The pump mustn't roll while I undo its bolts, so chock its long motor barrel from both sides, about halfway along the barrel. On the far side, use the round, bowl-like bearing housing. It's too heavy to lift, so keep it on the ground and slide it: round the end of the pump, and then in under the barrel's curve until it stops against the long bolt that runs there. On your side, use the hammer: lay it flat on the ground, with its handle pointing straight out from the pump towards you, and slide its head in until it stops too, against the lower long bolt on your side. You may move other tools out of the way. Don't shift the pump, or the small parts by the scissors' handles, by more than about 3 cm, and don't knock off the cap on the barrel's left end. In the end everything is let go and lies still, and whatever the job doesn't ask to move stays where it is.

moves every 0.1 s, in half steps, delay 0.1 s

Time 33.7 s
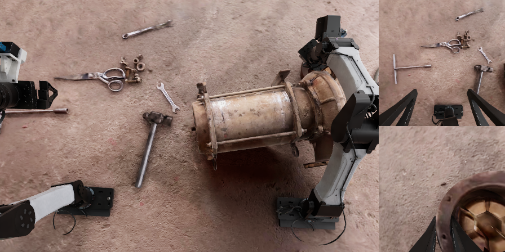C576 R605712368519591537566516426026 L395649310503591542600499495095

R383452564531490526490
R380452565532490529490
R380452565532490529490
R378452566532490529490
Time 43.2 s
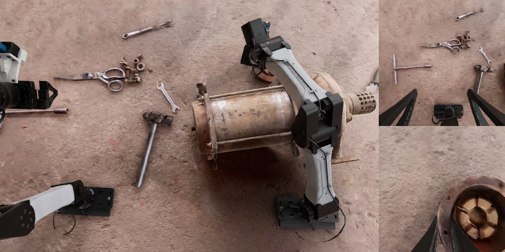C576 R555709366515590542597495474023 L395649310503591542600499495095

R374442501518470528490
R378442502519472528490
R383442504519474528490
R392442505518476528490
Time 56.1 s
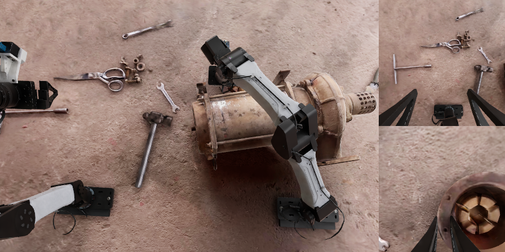C576 R523709345502596527600500495023 L395649310503591542600499495095

R506502449475518504490
R504502455477518504490
R503502458479516505490
R500502460481516506490
R500500460481516506490
R500502460481516506490
R500502460481516506490
R500502460481516506490
R500502460481516506490
R500502460481516506490
R502502460481516506490
R502502460481516506490
R500502464481516506490
R500500464481516506490
R500500464481516506490
R501500462483514506490
R501500462483514506490
R501500462483514506490
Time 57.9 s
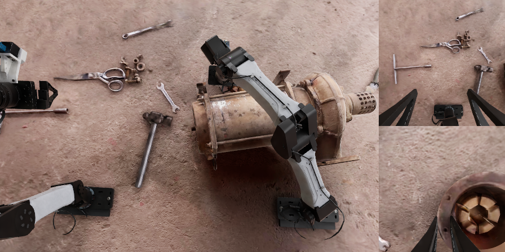C576 R523709345502596526600500495023 L395649310503591542600499495095

R501502462481514506490
R506500453477518504490
R511500447475524504490
R516498440472528500490
R520496433470532500490
R509498424467530503490
R498498414464526506490
R487498408461522507490
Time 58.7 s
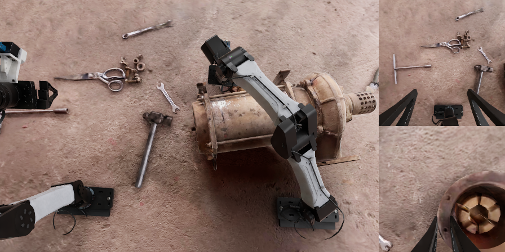C576 R522709344501597526600501492023 L395649310503591542600499495095

R479498401460518509490
R470498395458514510490
R464498395460510511490
R459498396460508511490
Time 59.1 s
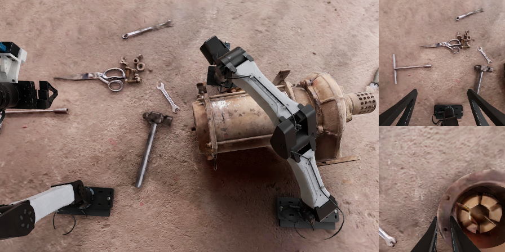C576 R520709341499598522599504490023 L395649310503591542600499495095

R455498396462506511490
R461498403462506511490
R467498409465506508490
R472498415467506509490
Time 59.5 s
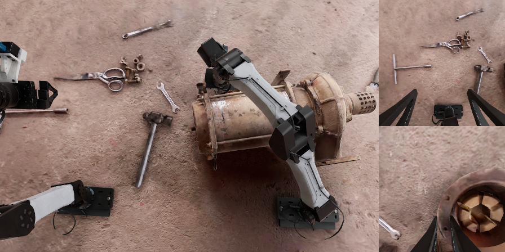C576 R519709339498598519599505490023 L395649310503591542600499495095

R472498415467506509490
R481500436475506506490
R490500452480506501490
R494500464485506499490
R495500466487506500490
R501500475490508498490
R504502482493508495490
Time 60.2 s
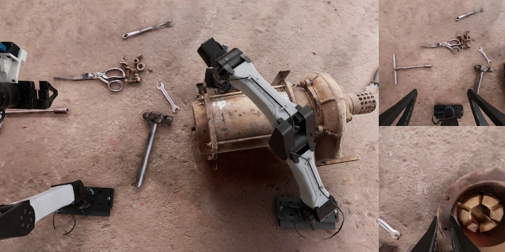C576 R519709339498598519599504490023 L395649310503591542600499495095

R509502488496508494490
R512502491498508495490
R514502497498508493490
R516502502501508492490
R519502507503508491490
R522502510503508491490
R522502510503508491490
R520502509503508491490
R520500509503508491490
R520502509503508491490
R520500509503508491490
R520500509503508491490
R520502509503508491490
R522500510503508491490
R520502509503508491490
R520502509503508491490
R520502509503508491490
R520500509503508491490
R520502509503508491490
R528512527508504490490
R537522545513502488490
R554532567520500482490
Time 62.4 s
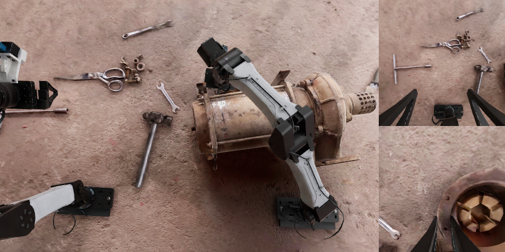C576 R519709339498598519599504490023 L395649310503591542600499495095

R572542588524500475490
R568542587523500477490
R567542584523504477490
R565540584525508479490
